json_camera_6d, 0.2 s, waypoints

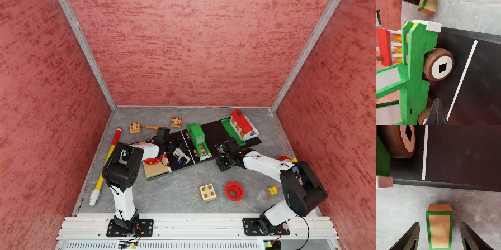R 190 210 930, -17 31 94, 91 -32 27, 52. L -4 132 956, 80 13 58, -43 80 41, 0. Camera 886, 1 -63 -78
{"right": {"position": [0.190, 0.210, 0.930], "rotation": [-0.388, -0.895, 0.222, 0.905, -0.324, 0.274], "gripper": 0.052}, "left": {"position": [-0.004, 0.132, 0.956], "rotation": [0.411, 0.584, -0.700, -0.434, 0.800, 0.413], "gripper": 0.000}}

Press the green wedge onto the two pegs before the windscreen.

{"right": {"position": [0.190, 0.213, 0.932], "rotation": [-0.391, -0.891, 0.229, 0.905, -0.327, 0.273], "gripper": 0.051}, "left": {"position": [-0.004, 0.132, 0.956], "rotation": [0.410, 0.585, -0.699, -0.435, 0.800, 0.414], "gripper": 0.000}}
